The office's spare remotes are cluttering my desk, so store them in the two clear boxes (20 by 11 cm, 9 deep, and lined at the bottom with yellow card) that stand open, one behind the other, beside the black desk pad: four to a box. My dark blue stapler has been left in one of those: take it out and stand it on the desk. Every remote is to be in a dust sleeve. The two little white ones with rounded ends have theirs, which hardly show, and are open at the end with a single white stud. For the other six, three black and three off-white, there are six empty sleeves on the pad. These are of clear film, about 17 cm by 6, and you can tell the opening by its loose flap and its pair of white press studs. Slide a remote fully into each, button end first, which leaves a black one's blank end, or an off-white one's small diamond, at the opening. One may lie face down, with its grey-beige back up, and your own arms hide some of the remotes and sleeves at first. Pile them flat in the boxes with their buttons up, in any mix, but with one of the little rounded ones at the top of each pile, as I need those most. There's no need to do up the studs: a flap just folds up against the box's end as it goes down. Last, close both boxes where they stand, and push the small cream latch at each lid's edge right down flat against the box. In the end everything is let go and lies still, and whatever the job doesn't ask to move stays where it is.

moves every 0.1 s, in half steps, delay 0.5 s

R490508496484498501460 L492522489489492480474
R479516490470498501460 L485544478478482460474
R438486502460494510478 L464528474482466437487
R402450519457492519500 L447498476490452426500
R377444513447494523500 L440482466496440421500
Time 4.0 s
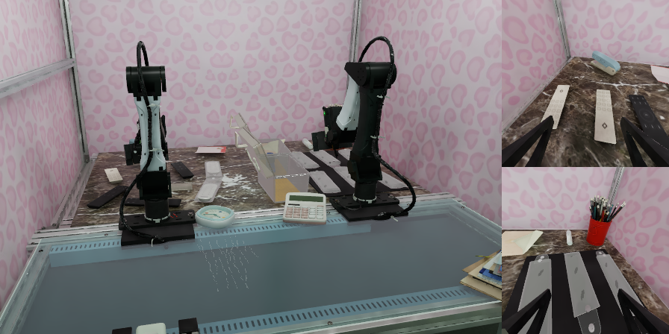C519 R574607633510534593599485495092 L406607592454533582587501549091

R369466490434496521500 L447490451495436419500
R369498451421500512500 L460504433493434418500
R376522425411502502500 L469510422492430419500
R386524399411508494500 L478506413492428422500
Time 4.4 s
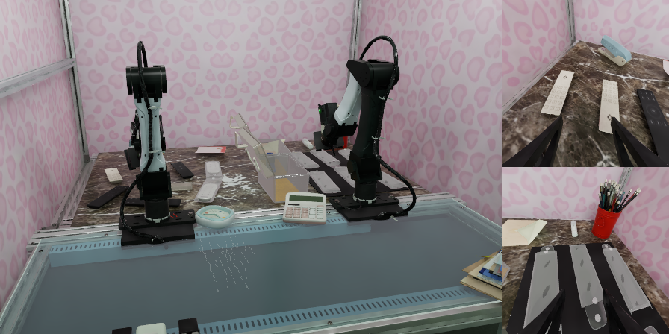C519 R565605635505548588599487502051 L400611589453550573578486561066

R396516386417512488500 L485500412495424425500
R426514405439510489500 L495498408496422429500
R452514433459508489500 L502498407494420433500
R484516457475506491500 L509498405493418435500
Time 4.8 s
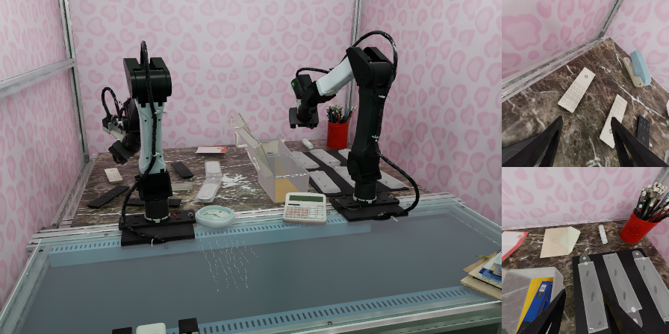C519 R538594637492569572599500511051 L390607582452568556543462582066

R491506479486506494500 L513496407493416438500
R496500487493504496500 L519500407490414438500
R497496491 L525508407487414437500
R500494494 L530512410484412440500
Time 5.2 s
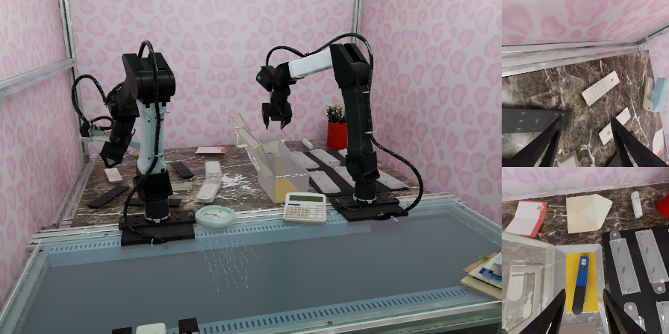C519 R518594625493587549599501512051 L386607570459583537494457590066

R503494497 L534512414484412443500
R503494497 L533516424484412446500
R503496497 L530518430484414449500
R503500497 L524522444484432457500
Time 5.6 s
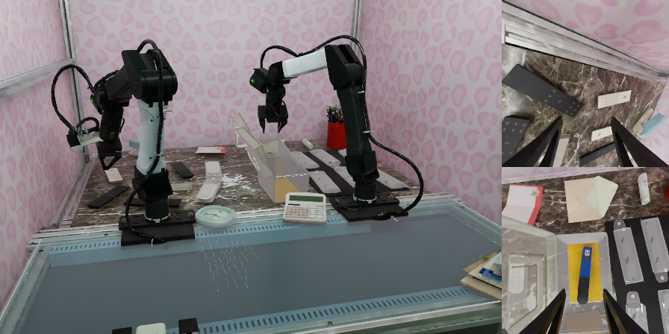C519 R517595623496589545599500511051 L384605558471593521446466577066

L519524457485452467500
L519512471489474477500
L519502482492486486500
L517494486495492489500
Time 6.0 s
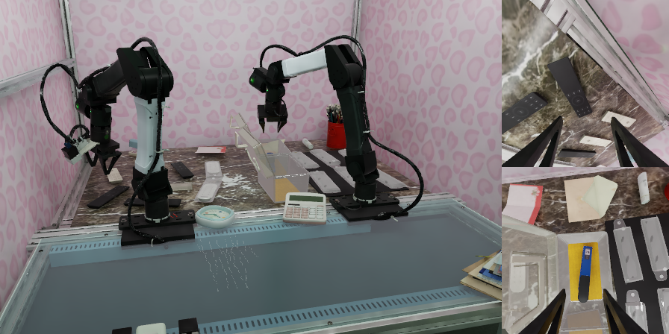C519 R517595623496590544600499510051 L385608547488599507413486547066

L517494489495496489500
L517494489493496490500
L517494489495496491500
L516496488495498491500
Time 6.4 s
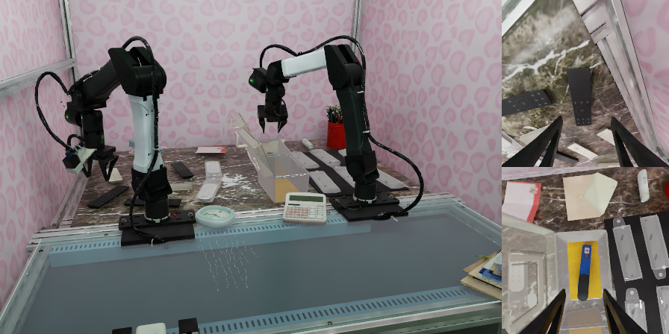C519 R517595622497590543600499510051 L385612543497600502405496530066

L514498489496500493500
L510498493
L504500496
hold
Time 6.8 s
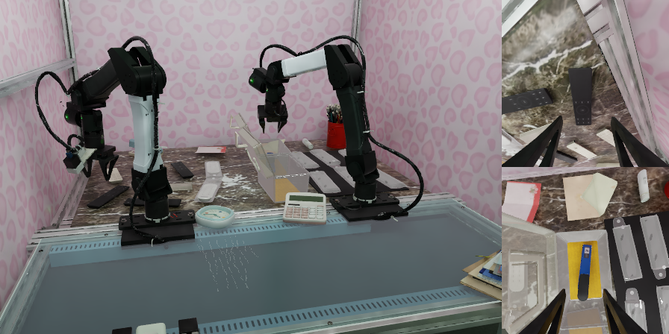C519 R517595622497590543600499510051 L385611543498600502404498529066

hold
hold
hold
R493508513503498503494
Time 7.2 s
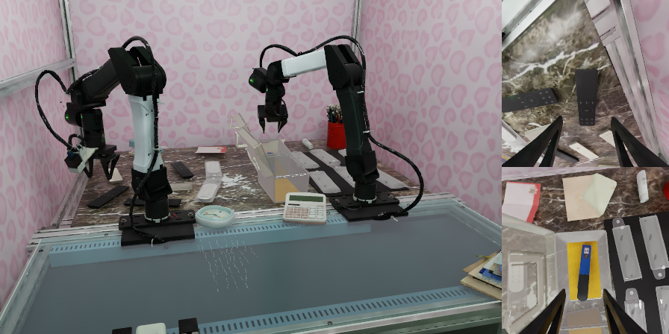C519 R517595623497590544600498509051 L387611542501600500404501528066

R484518524506496506494
R481542529506494506500
R484568529504492504500
R491584517499492501500
R498588510
R500578506
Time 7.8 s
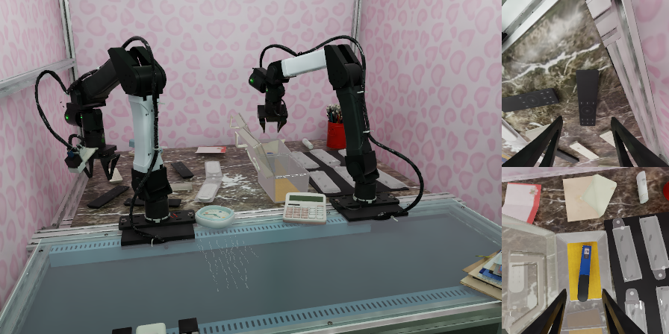C519 R516595624496589545600500510045 L387611542501600500404501528066

R500572503
R503562497496498501500
R507556493493498498500
R507540493493498498500
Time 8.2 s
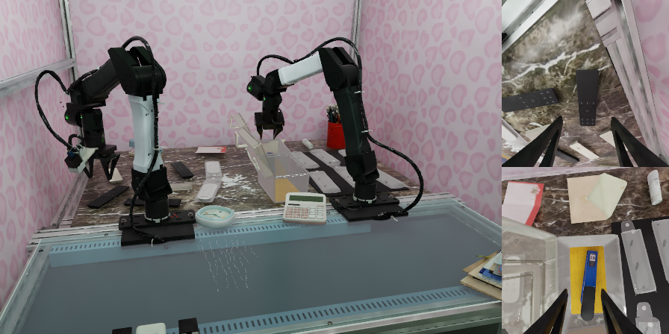C519 R514605626495589546599499512045 L387611542501600500404501528066

R509528492494498500500
R509522495
R510520493
R510518493494498500500
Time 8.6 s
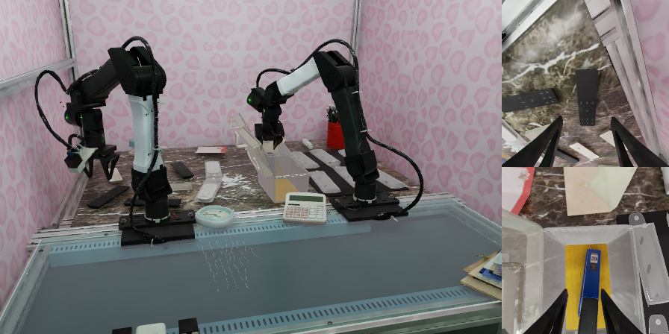C519 R514614627495589546599499512045 L387611542501600500404501528066

R510520490494498500500
R509516492494498500500
R503508494
hold
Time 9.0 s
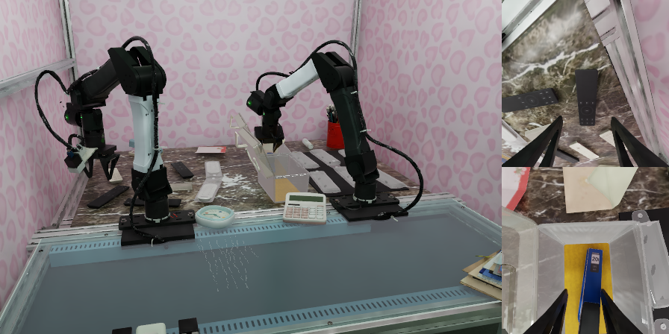C519 R514615627495589546599499512045 L387611542501600500404501528066

hold
hold
R500498500500500500460
R501498501500500500460
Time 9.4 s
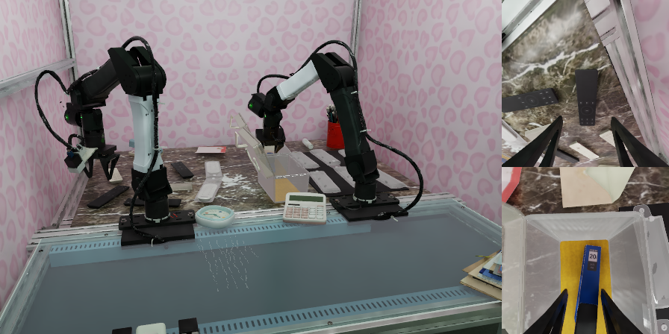C519 R516617626496590544599499513045 L387611542501600500404501528066

R500498500500500500474
R499500499500500500474
R499500499500500500474
R506488492496500496490
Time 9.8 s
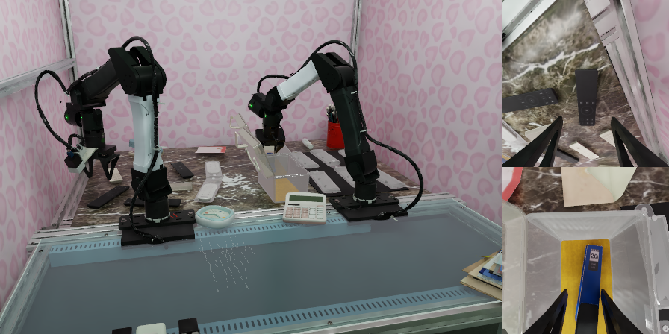C519 R515617626495590544599499513027 L387611542501600500404501528066

R513476485493500493490
R513446485493500493490
R512418486494500494490
R504390493
R500370500
R500358514507498507490
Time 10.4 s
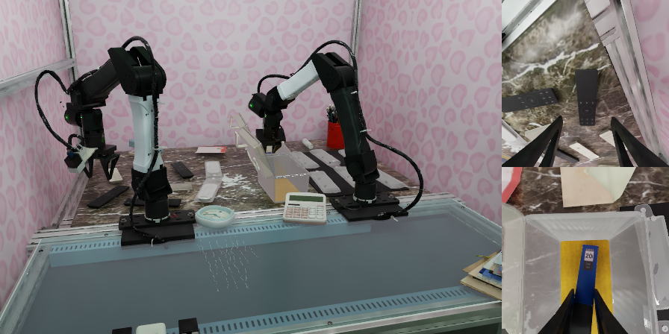C519 R516617625496590543599498513027 L387611542501600500404501528066

R502356523508494509490
R520374564514492512490
R539396601517492514490
R559428631520494512490
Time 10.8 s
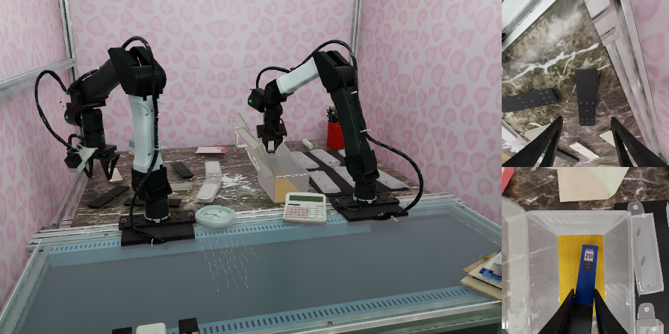C519 R517610624500593538599495514027 L387611542501600500404501528066

R565454648520494509490
R558484653520490506490
R550498654521488505490
R548496657525488506490
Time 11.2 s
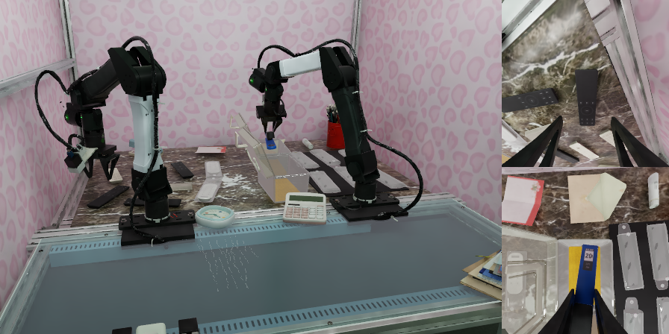C519 R518593632493591541599500516027 L387611542501600500404501528066

R547488662532488508490
R543488666538488508490
R542494668541488505490
R529514658538490505490
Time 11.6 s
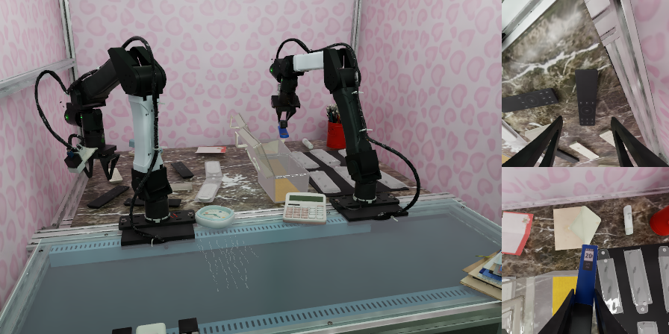C519 R532593655492589545599501514027 L387611542501600500404501528066

R517528647537492504490
R502536603524494502490
R493536568514494503490
R489518541508496503490
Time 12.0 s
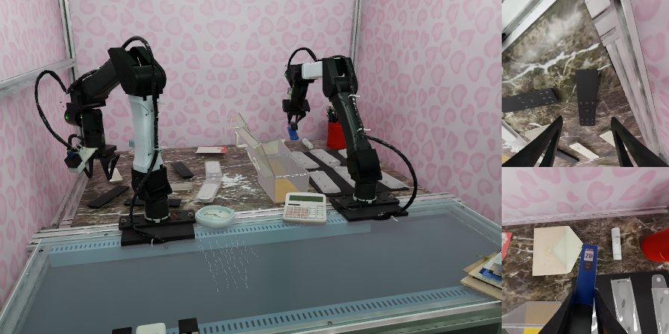C519 R544600677490585552599501516027 L387611542501600500404501528066

R487500532508498503490
R487494529510498502490
R490502527507498502490
R492506521507500502490
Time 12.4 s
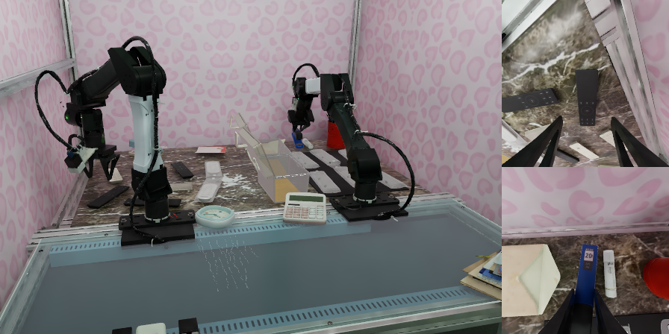C519 R548615692491583555598499518027 L387611542501600500404501528066

R493508515
R494504511
R496504510
R497502508503500500527
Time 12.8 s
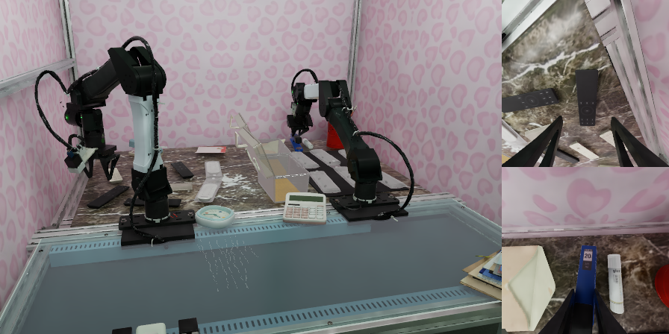C519 R547617695489583555598500519027 L387611542501600500404501528066

R497502508503500500527
R497502508503500500523
R496502507
R497500508
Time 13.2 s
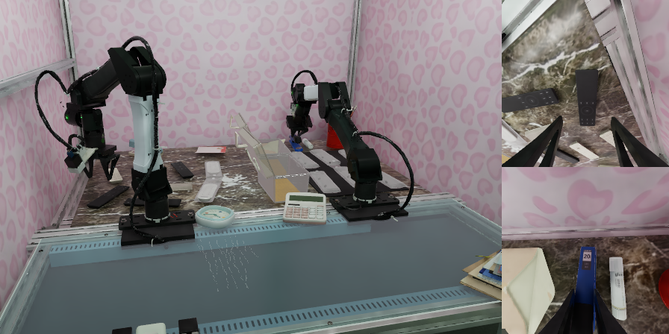C519 R546618696488582556598501520027 L387611542501600500404501528066

R497494508
R501480499503500500500
R503466489499500499500
R502444465494500497522
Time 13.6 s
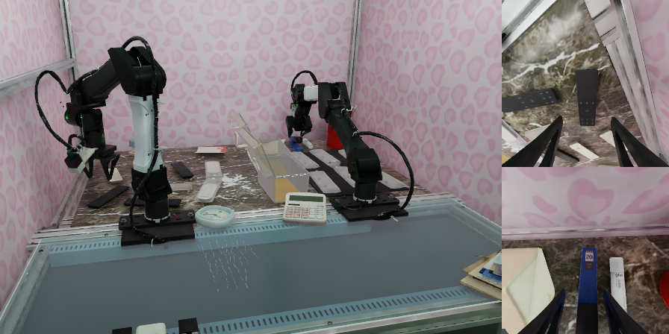C519 R546619696488582556598501520052 L387611542501600500404501528066

R501418443489498497522
R504404397477496494512
R503390359468492492500
R504406322458490491500
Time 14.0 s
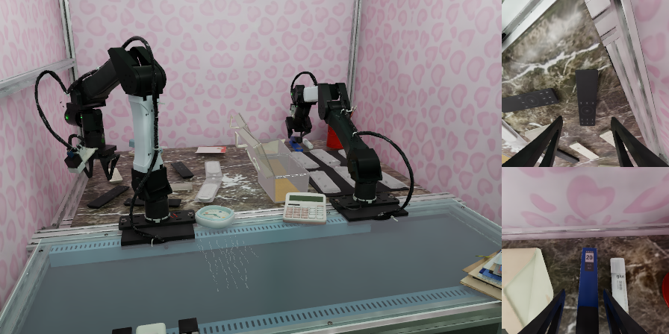C519 R546619696488582556598501520052 L387611542501600500404501528066

R508430306452490488500
R517464292445490486500
R523480290442490486500
R528490293445492486500
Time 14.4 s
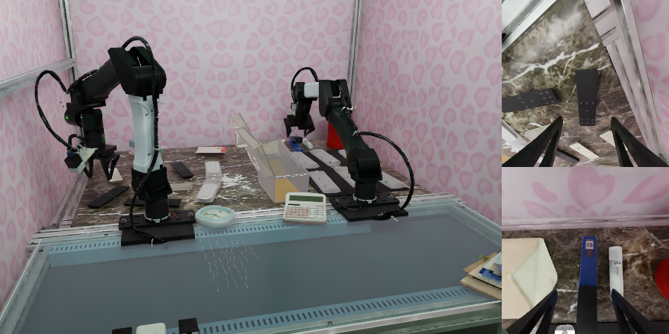C519 R547613686490588546598500521074 L387611542501600500404501528066

R530488297448492486500
R526492331458492491500
R521498363466494494500
R515498411477496497500
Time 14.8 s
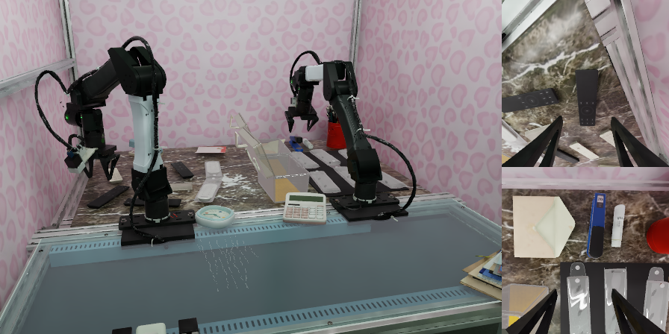C519 R548605659494597525597499526074 L387611542501600500404501528066

R508494439484498498500
R504486458489498500500
R504484460492498500500
R504484460492498500500
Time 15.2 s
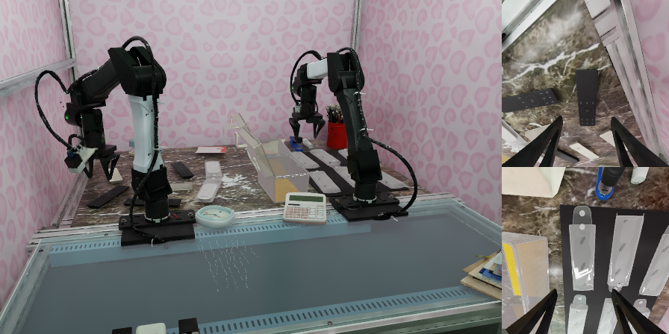C519 R552606636500600506596499529074 L387611542501600500404501528066

R504484460492498500500
R502484468492498500500
R503490477494500500500
R502498487
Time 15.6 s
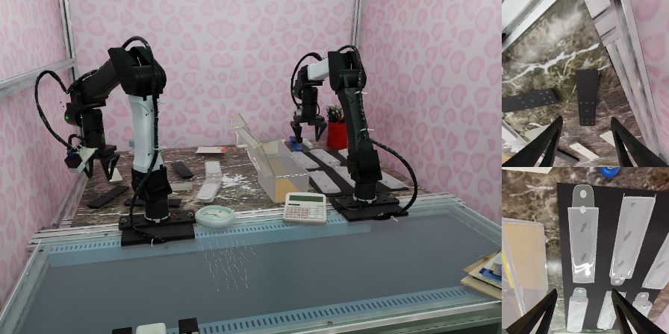C519 R553607634501600503596499529074 L387611542501600500404501528066

R502502493
hold
hold
hold
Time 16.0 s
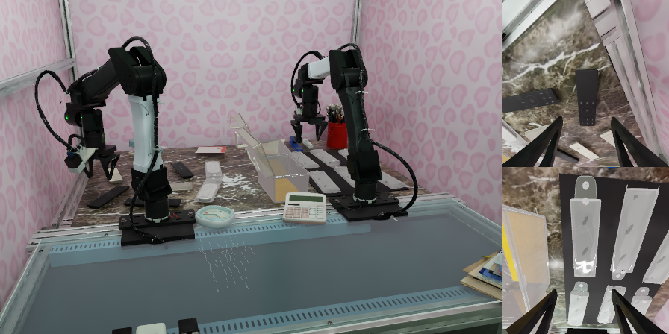C519 R553605630501600500595499530074 L387611542501600500404501528066

hold
R495514513506500503500 L487514507503498506500
R491528522511502503500 L477530514507498510500
R491556522513502505500 L479558509505496511500
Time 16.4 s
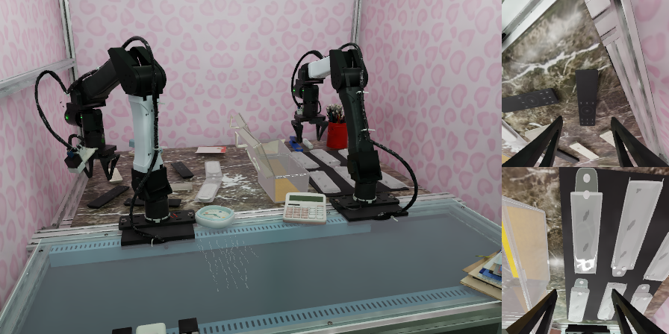C519 R553605629501600499595500530074 L387611542501600500404501528066

R490574521514502506500 L480578505503496509500
R494578511510502504500 L489580500501496504500
R496574510508502503500 L490572498500496503500
R494558514508502503500 L490548501500498503500
R495548513507502502500 L490532504
R496538510503502500500 L491520503
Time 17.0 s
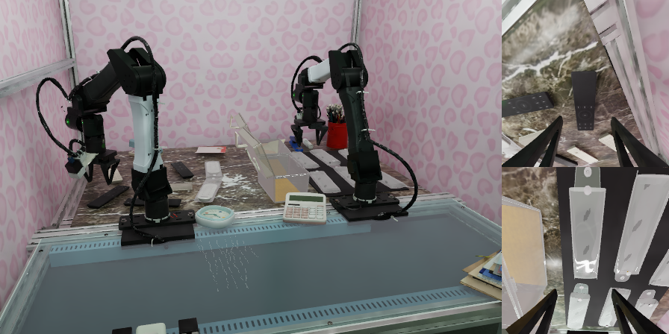C519 R553614628501600499595500530074 L387618542499600501404499528066

R498534507 L494516500499498501500
R498528507 L496512498
R500526503 L494508500
R500522506 L496506498
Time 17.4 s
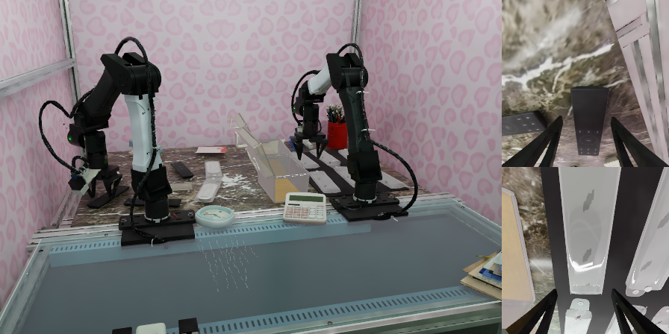C519 R554623626500600500595500530074 L388627541500600500404500527066

R498522504 L496504498
R500520503 L496504498
R500520503 L497502500
R501520501
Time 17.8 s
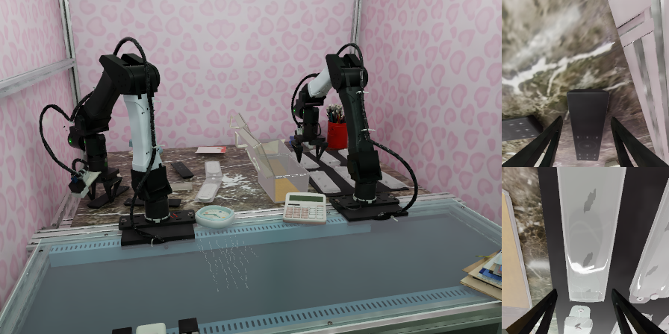C519 R553625627499600501595500530074 L387629541500600501404500527066

R501518501
R501510501
hold
hold
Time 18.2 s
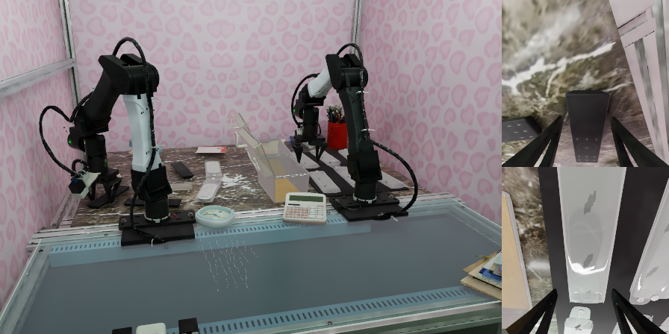C519 R553625627499600502595500530074 L387629541500600500404500526066

hold
R501498501500500500460 L499498501500502500460
R501498501500500500460 L499498501500502500460
R500498500500500500460 L499498501500502500460
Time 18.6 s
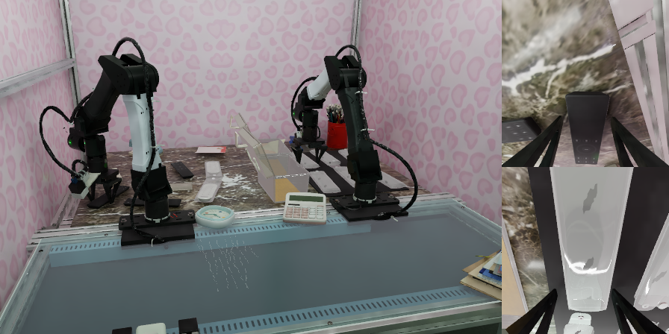C519 R553627627500600500596500530074 L387630540500600500403500526066

R500498500500500500460 L499498501500500500460
R500498500500500500460 L499498501500500500460
R501498501500500500460 L499498501500500500460
R503482494497500497490 L511482495496502496490
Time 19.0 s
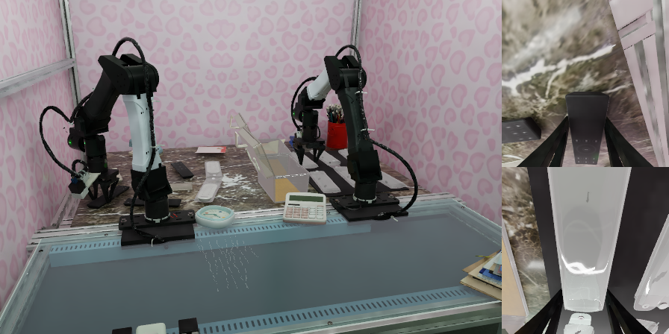C519 R553627627500600500596500529054 L387630540500600500403500526044

R506466486494500494490 L523466486492504491490
R497418491504496493490 L526420486493510496490
R487376498517490489490 L523378489496514501490
R469338505536484488490 L513340505498530516490
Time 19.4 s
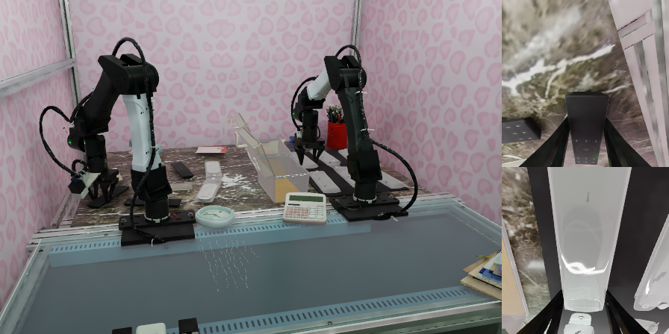C519 R553627627500600500596500529054 L387630540500600500403500526044

R455312508550478488490 L510328513500542523490
R446312502558478489490 L512334524497558531490
R442320497563478487490 L515342530494566537490
R435330490568482490490 L515348547493576545490
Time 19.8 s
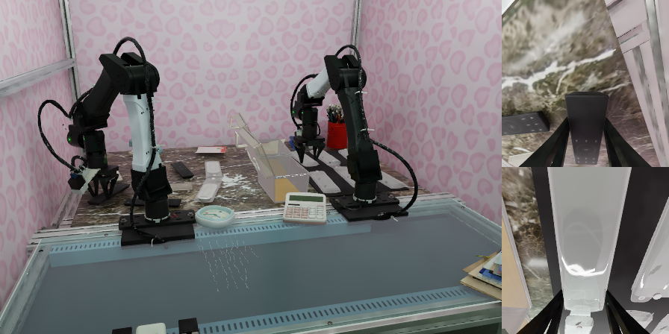C519 R552622626503600499595498531054 L388621540502600497404502528044

R428332489574482493490 L510348560495580552490
R415334484581486503490 L511350572496582559490
R404330484587488513490 L512352582499582565490
R390340475590494527490 L521354588500578566490
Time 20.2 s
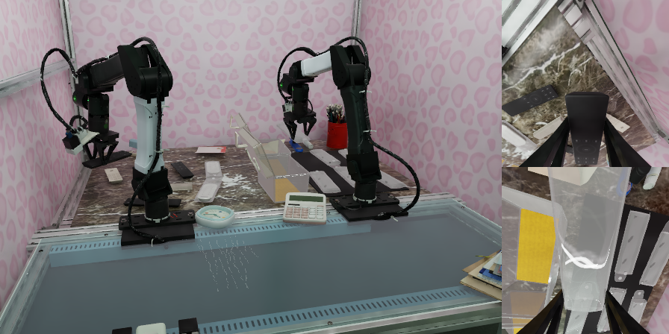C519 R541595625505597525589485543054 L387594547484599502415485551044

R383352465588498537490 L525352592504576568490
R384384448581502547490 L535350594507570568490
R382402438575504555490 L540354597510566568490
R391436424565506559490 L550358599513560568490
